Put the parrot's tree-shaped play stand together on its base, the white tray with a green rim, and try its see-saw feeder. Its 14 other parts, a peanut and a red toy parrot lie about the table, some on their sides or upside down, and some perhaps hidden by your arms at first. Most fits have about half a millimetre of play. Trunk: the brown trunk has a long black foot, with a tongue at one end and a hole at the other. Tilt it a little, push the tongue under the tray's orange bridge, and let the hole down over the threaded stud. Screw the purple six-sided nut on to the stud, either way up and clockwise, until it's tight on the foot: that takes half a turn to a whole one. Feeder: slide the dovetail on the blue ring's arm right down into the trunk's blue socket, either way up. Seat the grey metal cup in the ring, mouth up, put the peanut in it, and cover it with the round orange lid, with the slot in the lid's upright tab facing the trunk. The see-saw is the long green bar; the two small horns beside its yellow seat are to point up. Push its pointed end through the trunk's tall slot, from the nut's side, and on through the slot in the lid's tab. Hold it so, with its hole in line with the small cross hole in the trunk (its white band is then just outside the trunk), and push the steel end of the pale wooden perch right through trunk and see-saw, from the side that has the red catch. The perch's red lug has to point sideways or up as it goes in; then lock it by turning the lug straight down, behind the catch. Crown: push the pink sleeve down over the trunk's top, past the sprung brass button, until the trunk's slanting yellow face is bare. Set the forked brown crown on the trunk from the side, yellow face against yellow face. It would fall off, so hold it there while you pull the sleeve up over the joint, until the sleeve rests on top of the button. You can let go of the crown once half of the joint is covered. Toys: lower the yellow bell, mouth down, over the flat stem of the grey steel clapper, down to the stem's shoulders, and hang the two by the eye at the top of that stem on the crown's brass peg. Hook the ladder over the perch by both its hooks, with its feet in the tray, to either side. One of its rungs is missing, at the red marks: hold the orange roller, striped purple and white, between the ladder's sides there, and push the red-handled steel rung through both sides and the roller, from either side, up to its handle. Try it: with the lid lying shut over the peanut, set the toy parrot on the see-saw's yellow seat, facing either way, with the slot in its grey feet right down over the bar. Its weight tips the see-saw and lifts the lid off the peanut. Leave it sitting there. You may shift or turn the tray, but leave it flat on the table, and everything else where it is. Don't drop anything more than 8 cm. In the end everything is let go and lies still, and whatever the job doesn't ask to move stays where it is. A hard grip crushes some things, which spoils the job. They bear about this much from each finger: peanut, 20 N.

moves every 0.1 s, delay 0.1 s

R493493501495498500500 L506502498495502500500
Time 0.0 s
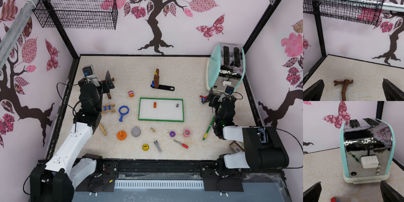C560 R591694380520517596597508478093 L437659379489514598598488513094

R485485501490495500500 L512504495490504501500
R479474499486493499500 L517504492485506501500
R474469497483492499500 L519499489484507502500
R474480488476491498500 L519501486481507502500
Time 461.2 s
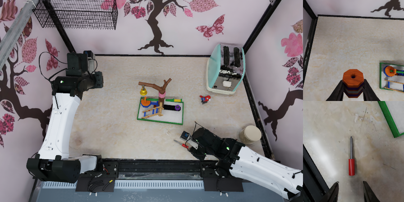C560 R547718311464589526551495586039 L437656371503574567600495500030

L493475502512500503490
L493475502512500503490
L493475502512500503490
L493474501513500502490
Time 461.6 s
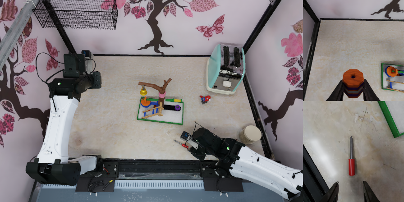C560 R547718311464589526551495586039 L436654370502573569600498499030

L494475502512499502490
L496477503512499501490
L497480504511499501490
L497481505510500501490
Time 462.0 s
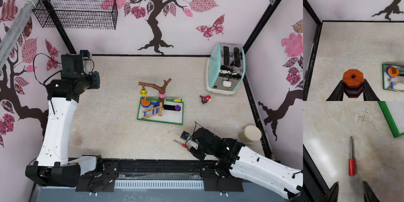C560 R547718311464589526551495586039 L435653370501571570600499499030

L497481504510500501490
L497481504510499501490
L498484504509499500490
L498489504507499500490
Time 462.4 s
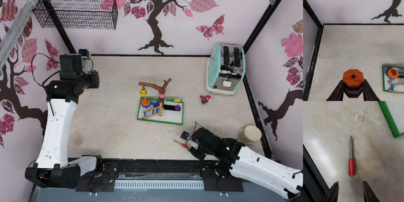C560 R548718311464589526551495586039 L435650370501568573600499499030

L499496504503499500490
L499501503
L499503502
L500503501
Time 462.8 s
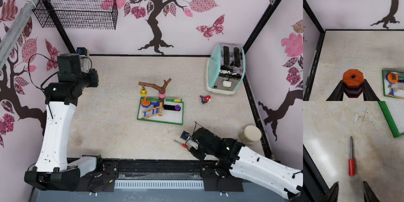C560 R548718311464589526551495586039 L435647371501564577600499499030

L500504501
L500504501
L500503500
L500502500
hold
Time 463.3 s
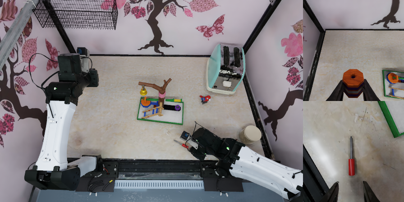C560 R548718311464589526551495586039 L435648371501564577600500500030

hold
R499505502
R497509503
R494514505
R492514506
R490511507502499501500
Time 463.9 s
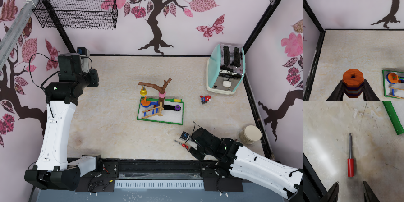C560 R548721311466590525552495586039 L435648371501564577600500500030

R489507507503499502500
R489505507503499502500
R490505506502500502500
R492504505
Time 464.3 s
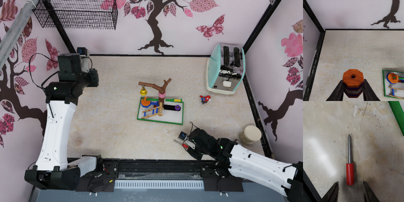C560 R547725312466591526552495586039 L435648371501564576600500500030

R492504505
R492504504
R494504504
R495502503
